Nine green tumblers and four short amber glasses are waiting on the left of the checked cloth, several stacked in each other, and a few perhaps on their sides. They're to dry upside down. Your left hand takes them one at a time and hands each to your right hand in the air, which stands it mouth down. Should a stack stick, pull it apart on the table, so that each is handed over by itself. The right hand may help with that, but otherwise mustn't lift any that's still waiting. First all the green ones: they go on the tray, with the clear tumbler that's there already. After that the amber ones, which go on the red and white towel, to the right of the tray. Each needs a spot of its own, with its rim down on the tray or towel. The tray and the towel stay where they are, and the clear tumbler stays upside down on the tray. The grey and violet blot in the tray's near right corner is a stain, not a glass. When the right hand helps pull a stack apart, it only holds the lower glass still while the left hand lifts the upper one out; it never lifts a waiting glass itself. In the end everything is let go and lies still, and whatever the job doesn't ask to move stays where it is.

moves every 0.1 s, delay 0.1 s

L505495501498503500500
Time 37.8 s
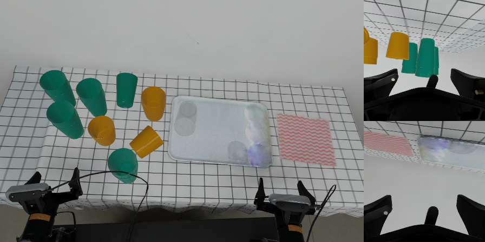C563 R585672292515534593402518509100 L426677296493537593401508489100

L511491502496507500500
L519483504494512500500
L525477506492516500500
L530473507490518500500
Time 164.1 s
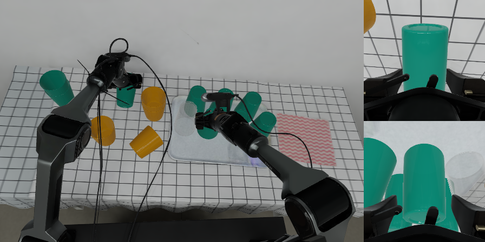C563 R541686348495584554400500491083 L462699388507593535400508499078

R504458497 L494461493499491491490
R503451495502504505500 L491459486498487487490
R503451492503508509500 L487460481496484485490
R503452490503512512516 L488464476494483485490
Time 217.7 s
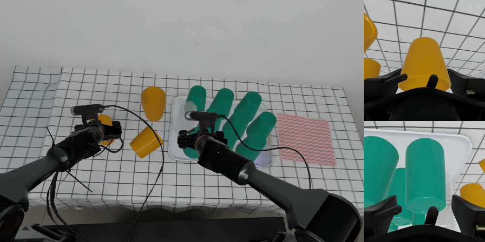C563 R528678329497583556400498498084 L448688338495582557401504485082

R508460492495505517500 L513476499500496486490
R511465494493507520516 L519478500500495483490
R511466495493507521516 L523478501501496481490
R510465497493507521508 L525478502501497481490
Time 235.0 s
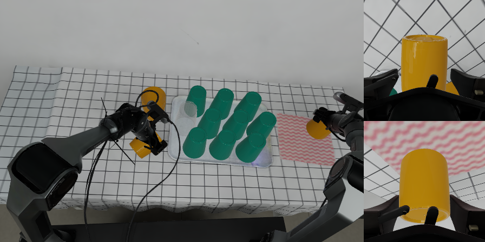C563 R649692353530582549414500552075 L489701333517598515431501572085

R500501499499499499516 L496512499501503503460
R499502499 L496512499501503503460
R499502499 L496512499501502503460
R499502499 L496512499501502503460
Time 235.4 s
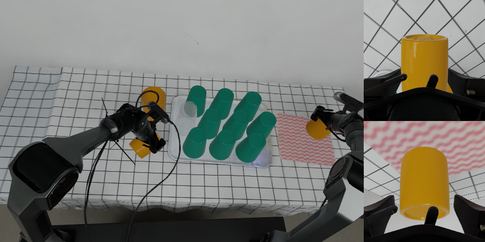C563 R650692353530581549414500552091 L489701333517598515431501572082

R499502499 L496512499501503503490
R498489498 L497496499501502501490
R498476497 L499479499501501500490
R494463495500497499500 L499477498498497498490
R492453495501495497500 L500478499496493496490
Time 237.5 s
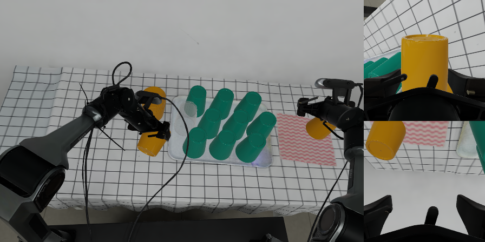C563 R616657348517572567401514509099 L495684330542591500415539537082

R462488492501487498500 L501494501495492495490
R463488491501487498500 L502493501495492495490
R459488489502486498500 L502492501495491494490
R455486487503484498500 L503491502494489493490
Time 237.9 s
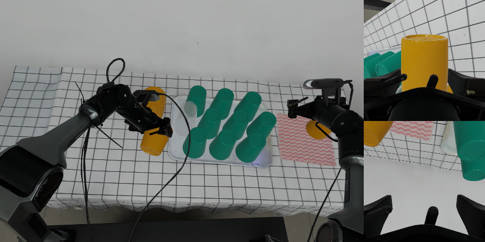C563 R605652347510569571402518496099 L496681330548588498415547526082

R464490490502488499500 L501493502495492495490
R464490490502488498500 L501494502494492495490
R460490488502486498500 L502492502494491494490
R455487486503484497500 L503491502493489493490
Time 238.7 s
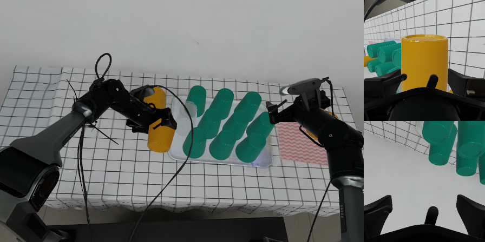C563 R582642343492562578408525471099 L500674331562579497421562500082

R453488482504482498500 L504489504492489492490
R454487482504482498500 L504488504492489492490
R456488482504483498500 L504488504492489492490
R455489481504483498500 L503488505492489492490
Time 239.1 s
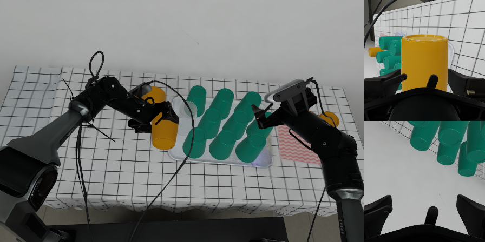C563 R568637339480557580415530457099 L502669332569572498428568485082

R455490481505482498500 L503488505491489492490
R458490481505483499500 L503488505491489492490
R458490482505483499500 L504488506491489492490
R457488482505482499500 L504487507491489491490
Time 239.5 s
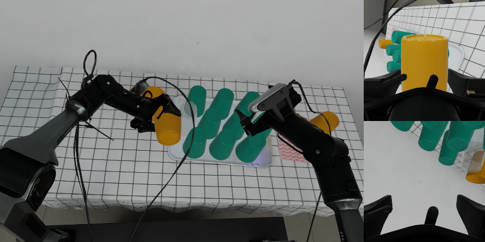C563 R555634335467553578425535444099 L504665333576565500438572470082

R459489483506483499500 L504488507492490492490
R459487482506483499500 L503488507491490492490
R458486482507483499500 L503488508490489491490
R460486483507484500500 L503488508491490492490
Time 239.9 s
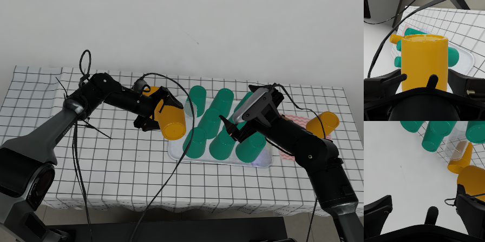C563 R541631330453550573437540433099 L506660335582557502449574456082

R460484484507484500500 L503488507491490492490
R458483484508483500500 L503488507490490491490
R460484486507484500500 L502489508490490492490
R461488488507484499500 L502489507490490492490
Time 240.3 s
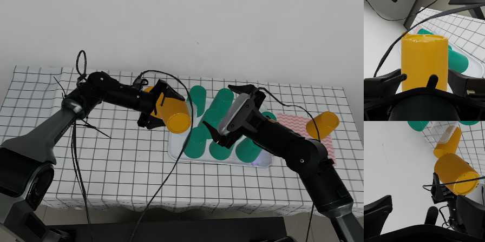C563 R528627326441545567451546426099 L508655337587549505462573443082

R464491490506485498500 L501490506490491493490
R467493491505487498500 L501492506491492493490
R472494492504489499500 L500494505493493494490
R477497496504490498500 L500494504492493494490
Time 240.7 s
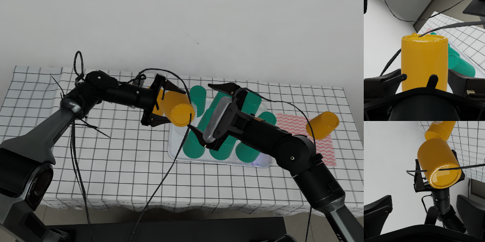C563 R518625324433543561463551423099 L510651338590542508473570433082

R481500499505492498500 L499494502492493495490
R483501500504492498500 L498496502492493495490
R486501499503494498500 L498498502493494496490
R489502500502496499500 L498500502494495497490
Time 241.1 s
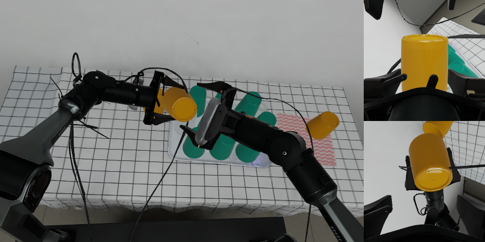C563 R514626324430542558470556423099 L511647338593536510482566427083

R491503501501497500500 L497501502494495498490
R493504503 L497501501494495498490
R494506503 L497501501495496498490
R495505501 L497503502496496500490
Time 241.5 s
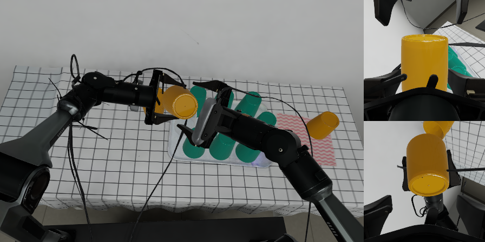C563 R512626325429541557471557423099 L511645338594533511486563423083

R496505500 L496505502497497501490
R497504499 L496507502498498501490
R497504499 L496508502
R497504498 L497508502
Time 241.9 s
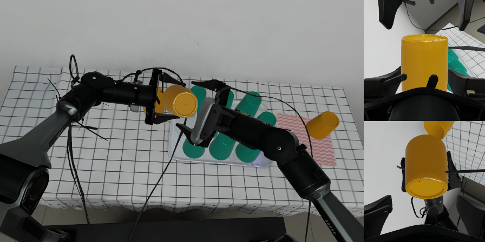C563 R512626325429541557471558424099 L511644338594532511488562422083

R497504498 L497508502
R497504498 L497508502
R497504498 L497508502
R497504498 L497508502
R497504498 L497508502
R498504498 L497507501
R498503499 L498506501
R499503499 L499504501
R499502499 L499503501
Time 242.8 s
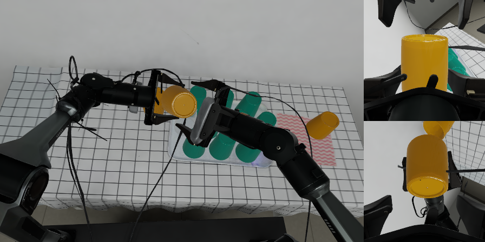C563 R512627326429541557471557423099 L510645338594533511488561421083

R499502498 L499502501
R499502498 L499502501
R499502498 L500502501
R499502499 L500502501
R499502498 L499502501
R499502499 L499502501
R499501499 L500502501
R499501499 L500502501
L500502501
L499502501
L499502501
R496509503499500499500 L500502501
R492516508500500498500 L500502501
R491520513 L500502501
R492520515 L500502501
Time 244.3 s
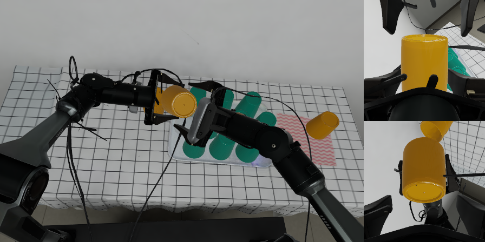C563 R510631328429543556473557422099 L510645338594533512488561421083

R494515513501501499495 L499502501
R496510510501501500495
R498504505500501500460
R499501502500500500460
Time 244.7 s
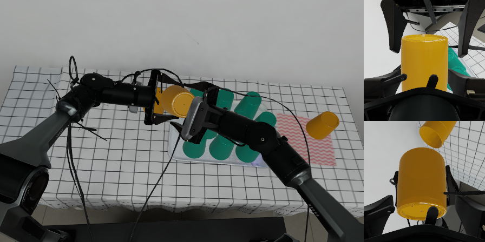C563 R508636331430543556473557422080 L510646339594533512488561421083

R500500501501500500460
R499500499500499500460
R499500499500500500460
R500500499500500500460
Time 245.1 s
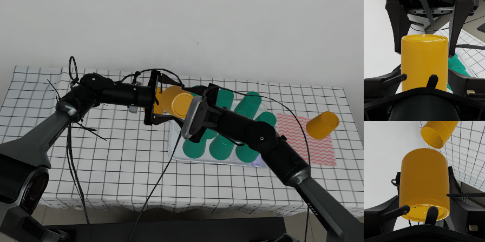C563 R508636332430543557472557423071 L510646338593534512488561422083

hold
hold
L500500500500499500519
L500500500500499500519
L500500500500499500515
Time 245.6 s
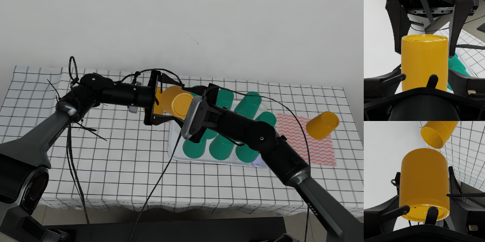C563 R508636331430543557472557423071 L510646339593534512488561422091

hold
R499498500 L501500498
R500498500 L501500498
L501500498
R503490495 L498510506
R506482489 L495519514
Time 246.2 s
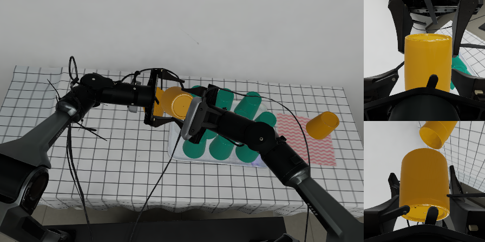C563 R508636331430544557473557423071 L510646339593533513489561422099

R514480490497507504490 L494521515503503505500
R521479493494512508490 L494518513507505511500
R531484503493517509490 L495512509511506514500
R540491510492520509490 L494511506512507516500
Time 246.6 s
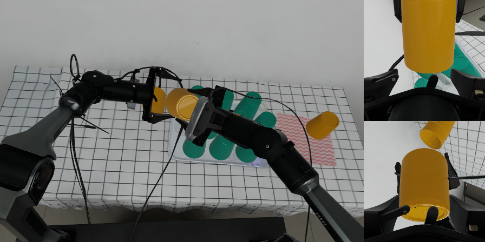C563 R513632328433544560463551422071 L507651345591540514483564425099

R531495511495516506490 L496510503508505512500
R533495513496516505490 L496511504507505512500
R538496515497518505490 L496511504507505513500
R534495514498516505490 L497510503506504511500
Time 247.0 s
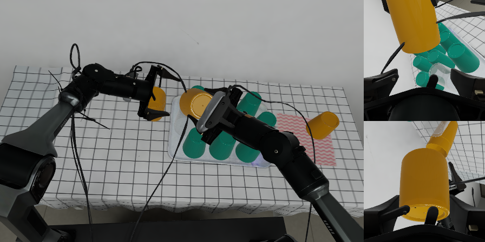C563 R524634332443547568448543426071 L505653347586550514471569433099

R536495515497517505490 L497510503507504511500
R539496517497518505490 L496510504508505513500
R535495514498516504490 L497508504507505511500
R537497514497516504490 L495508505507504512500
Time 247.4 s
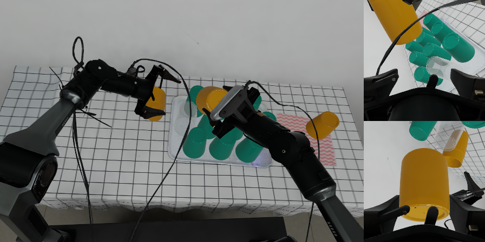C563 R534635336454549574434536435071 L504655348580558514460570441099

R540498515497518505490 L494509505508504513500
R536497513497515504490 L496509503507504511500
R537499513496516504490 L495508504507504512500
R539501513496517504490 L494508506508505513500
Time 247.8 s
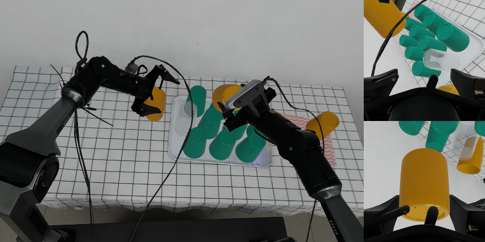C563 R544636340463551578423531444071 L502657349575565515451569447099

R534500512497515504490 L495507505507504512500
R536501514496516504490 L494507505507504512500
R539503516495517505490 L494507505508504513500
R534501514496515504490 L495506505507504511500
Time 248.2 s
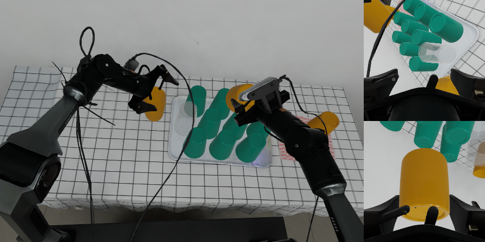C563 R557639343476555580412523458071 L499658351566573518439566456099

R536501514496516504490 L495506506508504512500
R539502514496517504490 L494506507509504513500
R535501512496515503490 L494506506508504512500
R537502512496516503490 L494505507508504512500
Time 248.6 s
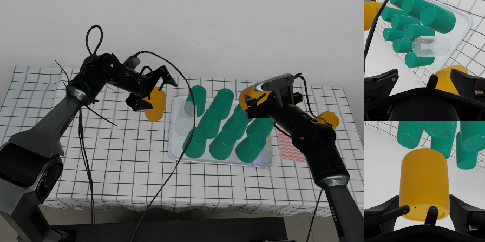C563 R568642346487560579405517472071 L497660352558578522430562465099

R540503513496517504490 L493504508509504513500
R535501511497515503490 L495504507508504512500
R537502511497516503490 L495504507508504512500
R540503511496517503490 L494504508509504513500
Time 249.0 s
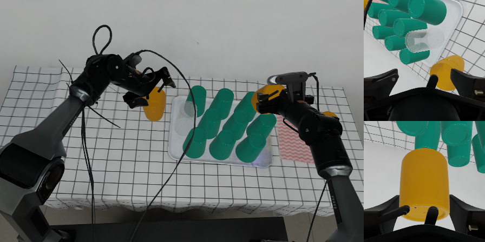C563 R579645349498564577402512487071 L495660354550583526422556473099

R536501510497515503490 L495503507508503511500
R538503510497516503490 L495503508508503512500
R541503510497518504490 L495503509509504513500
R535502508498516503490 L496502508508504511500
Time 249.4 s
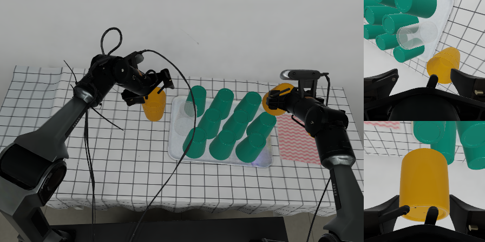C563 R590649351508569572400507504071 L493661355541586531414548480099

R537503508497517503490 L495503508509504512500
R540504508497518503490 L495503508509504514500
R535503507498515502490 L497502507508504512500
R537505506498516502490 L496502508508504512500
